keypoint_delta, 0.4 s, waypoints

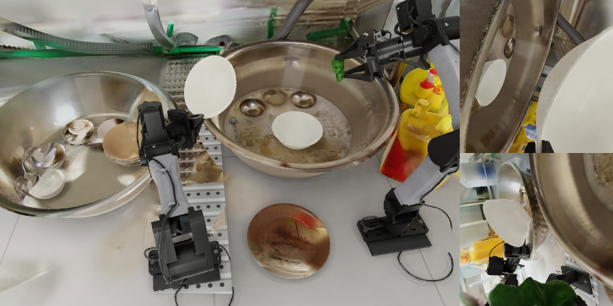R 294 525 764, -84 50 22, 48 87 -15, 53. L -84 667 717, 55 25 79, -8 -93 35, 6. Camera 944, 0 75 66, 100 0 0

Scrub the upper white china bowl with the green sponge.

R502504506519524531525509530 L458477511477519509469508515
